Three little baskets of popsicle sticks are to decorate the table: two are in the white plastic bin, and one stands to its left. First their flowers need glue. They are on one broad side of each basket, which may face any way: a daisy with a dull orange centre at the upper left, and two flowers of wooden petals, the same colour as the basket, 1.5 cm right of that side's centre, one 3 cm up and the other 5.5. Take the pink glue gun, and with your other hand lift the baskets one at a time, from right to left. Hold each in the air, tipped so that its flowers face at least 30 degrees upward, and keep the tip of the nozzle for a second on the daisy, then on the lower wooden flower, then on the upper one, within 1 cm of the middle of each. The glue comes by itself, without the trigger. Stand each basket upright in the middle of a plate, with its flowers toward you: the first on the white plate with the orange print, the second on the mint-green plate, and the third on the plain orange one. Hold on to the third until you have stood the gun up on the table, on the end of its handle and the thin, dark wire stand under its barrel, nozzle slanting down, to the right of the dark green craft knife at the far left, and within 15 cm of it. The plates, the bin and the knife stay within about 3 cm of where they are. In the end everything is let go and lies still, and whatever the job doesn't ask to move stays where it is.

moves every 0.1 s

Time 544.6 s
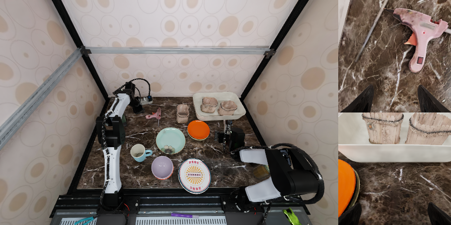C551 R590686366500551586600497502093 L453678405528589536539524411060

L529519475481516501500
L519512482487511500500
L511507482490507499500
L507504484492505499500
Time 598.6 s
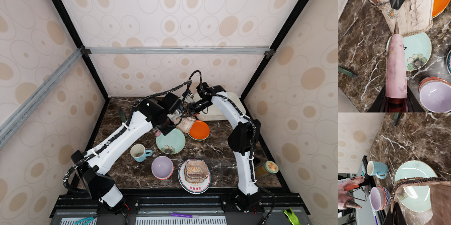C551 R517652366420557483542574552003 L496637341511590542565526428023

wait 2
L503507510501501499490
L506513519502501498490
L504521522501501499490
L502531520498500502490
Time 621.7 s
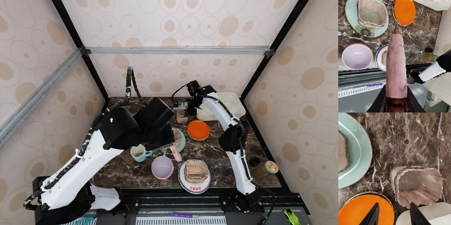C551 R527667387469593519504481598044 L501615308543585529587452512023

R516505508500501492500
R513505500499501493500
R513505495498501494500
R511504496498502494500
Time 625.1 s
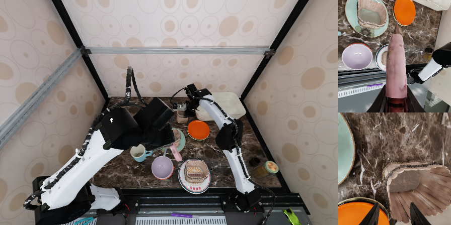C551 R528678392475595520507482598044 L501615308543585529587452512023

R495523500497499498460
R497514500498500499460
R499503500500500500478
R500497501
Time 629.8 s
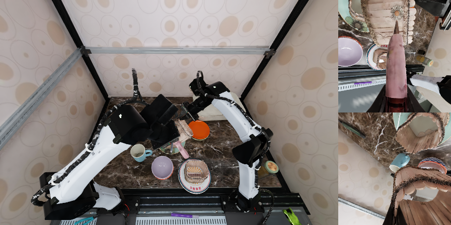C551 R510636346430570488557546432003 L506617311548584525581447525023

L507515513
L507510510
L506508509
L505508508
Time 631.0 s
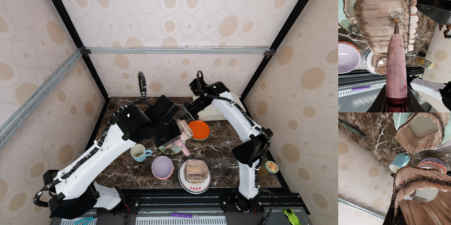C551 R510636346430570488557546432003 L508622315548584525581446524023

L500504502
hold
hold
hold
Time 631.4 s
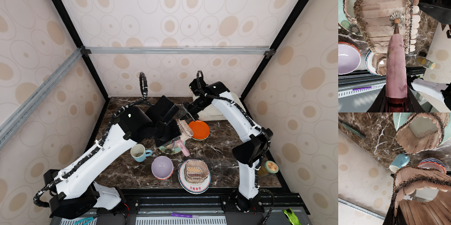C551 R510636346430570489557546432003 L508622315548584525581447524023

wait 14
L497493495500498500490
L495487490
L496487486501496498490
L497487484501495497490
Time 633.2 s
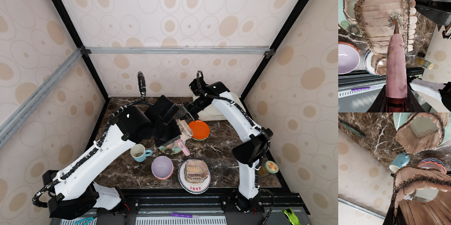C551 R510636346430570488557546432003 L508620314549583527580445524023

L498502473500497498490
L498518467499499500490
L499528470498500502490
L500526477498500502490
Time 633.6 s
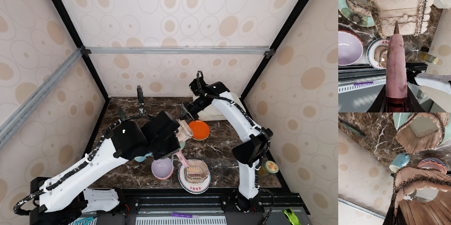C551 R510636346429570488557546432003 L507626304549584524581446523023

L502514492
L503507499
L503502503
L502502503
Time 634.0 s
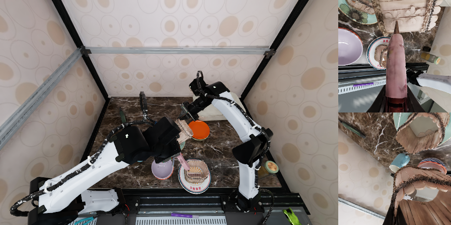C551 R510636346429570488557546432003 L508629303549583525580445523023

L501503503
L501504502
L500505502
L499506502499499503490
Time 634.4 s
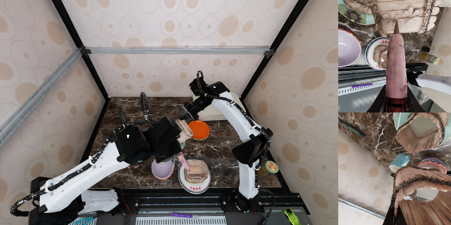C551 R510636346429570488557546432003 L509630304550583525580445523023

L499505502499499503490
L499504501
L499504501
L499504500
L499504501
L499503500
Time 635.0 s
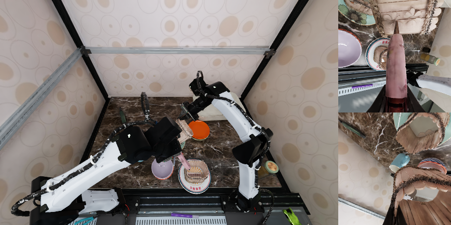C551 R510636346430570489557546432003 L509630304549583525580445524023

L499502500
L498500499
L498500499
hold
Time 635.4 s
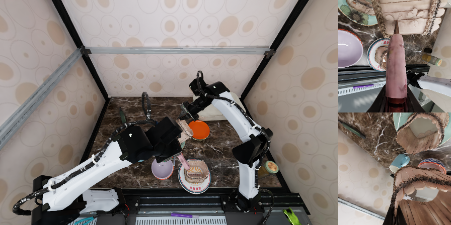C551 R510636347430570489557546432003 L508631304548584525581447524023

hold
hold
L501498500
hold
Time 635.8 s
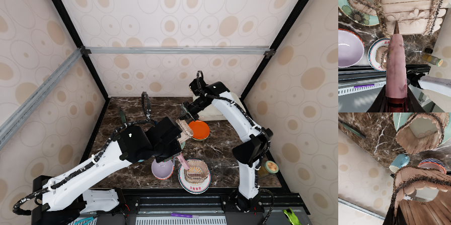C551 R510636347430570489557546432003 L508631304547585525581447524023

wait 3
L497494494
L494489488
L496487488
L498487488501501498490
L499495494
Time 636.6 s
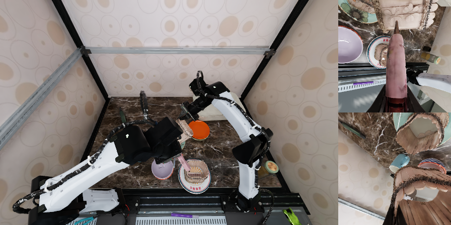C551 R510636347430570489557546432003 L508628302548584525581446524023

L500503499
L500505502500500500490
L500507504
L501507505
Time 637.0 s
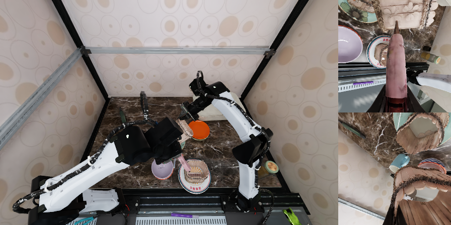C551 R510636347430570489557546432003 L509628302548584525581446524023

L502509505
L502510505
L502510504500501500490
L502508503
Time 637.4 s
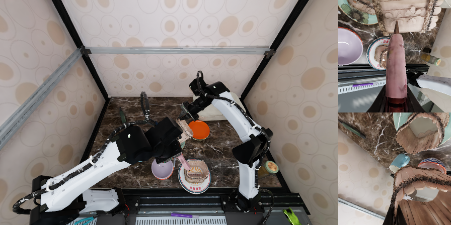C551 R510636346430570489557546432003 L509629303548584525581447525023

L502506501
L502505501
L502506500
L501506500
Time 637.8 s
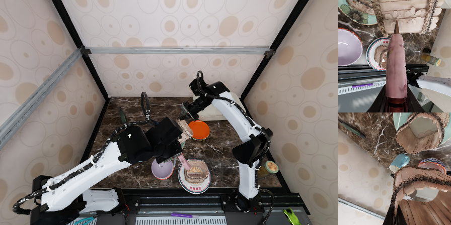C551 R510636346430570489557546432003 L509630303548584526581447525023

L501504500
hold
hold
hold
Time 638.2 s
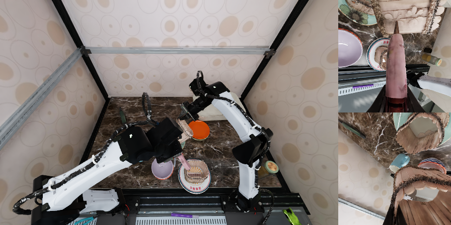C551 R510636346430570489557546432003 L509631304548584525581447524023

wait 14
L495496493499499501490
L491491487
L496485488
L504480491500500499490
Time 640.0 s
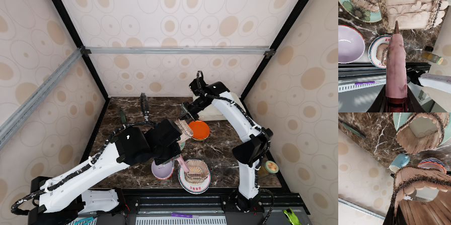C551 R510636346430570489557546432003 L508629301548584524581447524023

L514481502
L520489511
L517501512
L511505510
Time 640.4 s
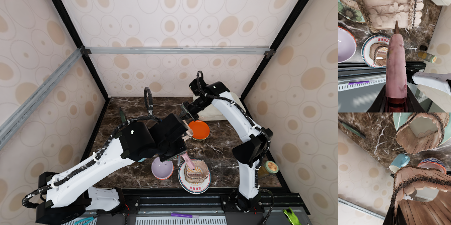C551 R510636346430570489557546432003 L513625303549584524581446524023

L505504506
L503503506
L504504507
L504506507
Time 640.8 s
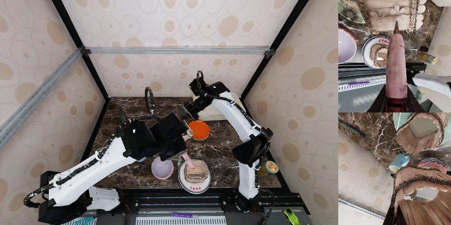C551 R510636346430570489557546432003 L513626304549584524581446525023

L505505505
L505504504
L505502503
L504502503
L504503503
L504503503
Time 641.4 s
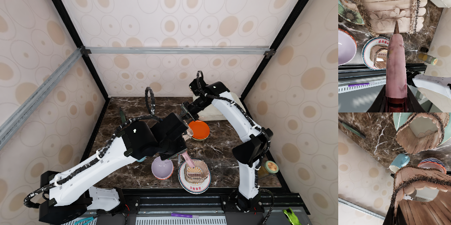C551 R510636346430570489557546432003 L513626305549584525581446524023

L504503502
L503503502
L502502501
hold
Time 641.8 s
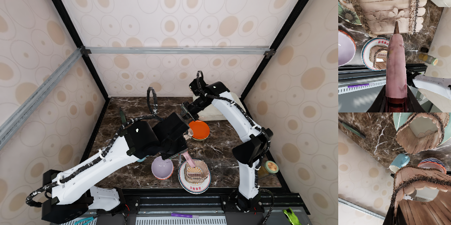C551 R510636346430570489557546432003 L514627305548584524581446524023

hold
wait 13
L492494494503503503490
L485487488505507505490
R512510511513494491498 L470495508507506509490
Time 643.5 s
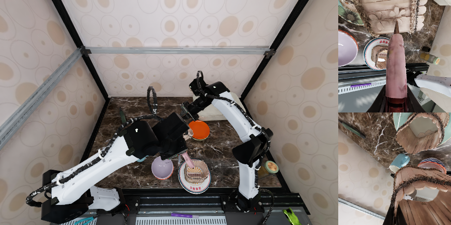C551 R510636346430570489557546432003 L513627304547585524583448521023

R525520521526488483498 L458504530509504512490
R535529532534483476498 L447517549509502516490
R540537539537480471498 L443525556508502518490
R543541542535478468498 L445529554505504519490
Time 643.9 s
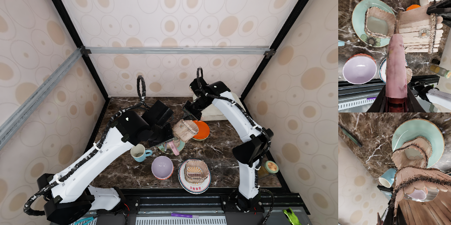C551 R517642352444583500575550456003 L497630321536588532588457520023

R545546544533477466498 L448531554503506520490
R544550542528476465498 L450533554500507519490
R542553541525476465498 L451534554498507519490
R539548538520478468498 L451530554497507517490
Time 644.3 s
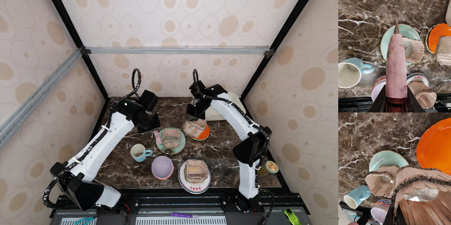C551 R529654360468594511593533486003 L480641340519593530594474521023

R536547535516480471498 L453525555497507515490
R530539530512485476498 L453522556498507513490
R525537524508489480498 L451522555497507512490
R517528519505493486498 L450524555497506512490
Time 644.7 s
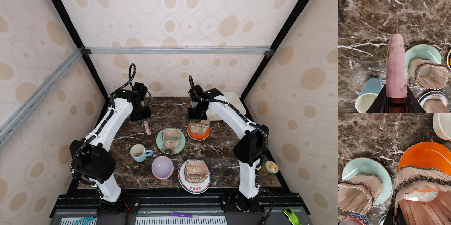C551 R537662364483597516599517503003 L465650360510596526597485519023

R512522516503496489498 L450525555496506511490
R509517514503498492498 L450527551496506511490
R508516513502500493498 L450527548495506510490
R508515512502500494498 L451528544496505510490
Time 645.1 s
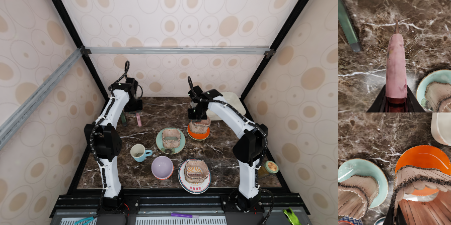C551 R537663366485597518599514506003 L449659380503597525598493517023

R508515511501500494498 L453527543496503509490
R507514509501500494498 L462531534496502507490
R505510506500500496498 L471535527495501505490
R503504503 L483536509492502504490
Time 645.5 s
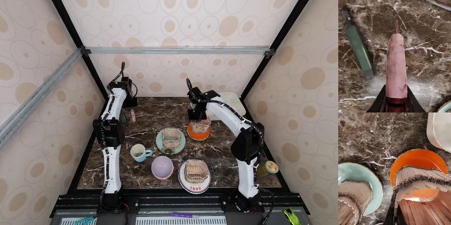C551 R539667368490598518599509506003 L438670395498597524599498516023

L492533499490501503490
L496525492490501503490
L497518492492500502490
L497510491494500502490
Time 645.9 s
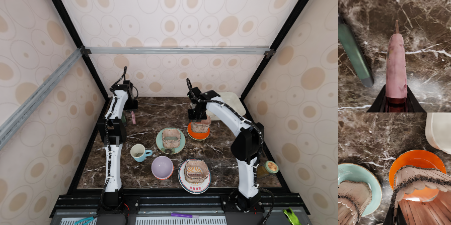C551 R540667368491598518599508506003 L437678396498598519599499515023

L497505491495500502490
R499499499 L498503491496500502490
L498503491496500502490
R499499499 L498503491496500502490
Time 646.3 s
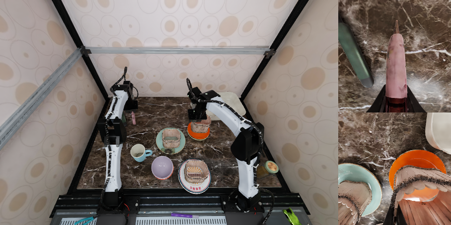C551 R540667368491598518599508506003 L437678396498598518599500515023

L497502492496500502490
L497501492497500502490
L498501493497500501490
L499501495
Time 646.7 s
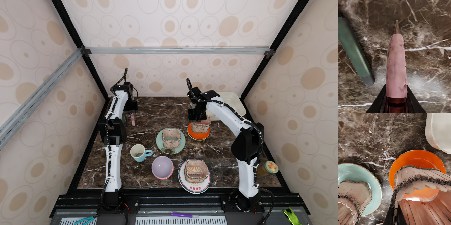C551 R540667368491598518599508506003 L436680394496599515599501515023

L500497498
L500497500
L500497500
L500496501
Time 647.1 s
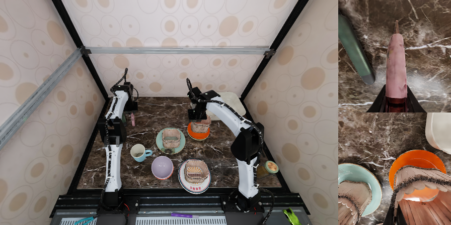C551 R540667368490598518599509506003 L436680393496599514599502515023

L500497501
L500496501
L500497502
L500497502
L501497502
L501497502
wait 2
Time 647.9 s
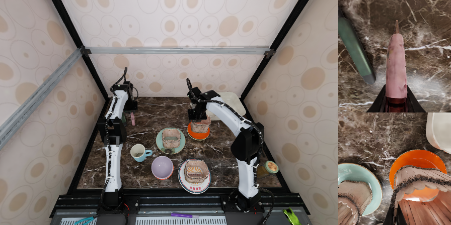C551 R540667368490598518599509506003 L436678394496599515599501515023

L500502499
L500503499
L500502499
L500503499
L500506501
L500509503501500500490
L500512502
L500513500500500500490
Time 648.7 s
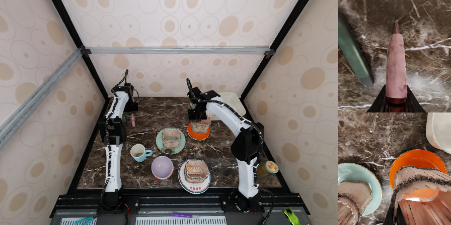C551 R540667368490598518599509506003 L436683393496599513599502515023

L500502502
L500497503
L500497503
L500497503
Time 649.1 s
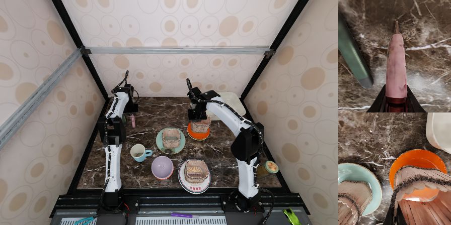C551 R540667368490598518599509506003 L436683393496599513599502515023

L500497503502500500527
L500497503502500500527
L500497503502500500524
L500497502
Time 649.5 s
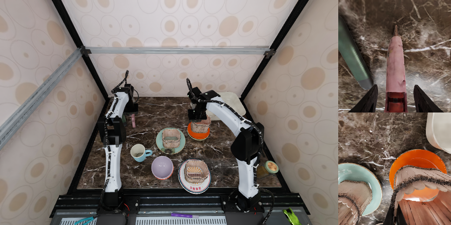C551 R540667368490598518599509506003 L436683394496599515599502515050

L500498500
L500498499
L500498499
L500492494498500500500
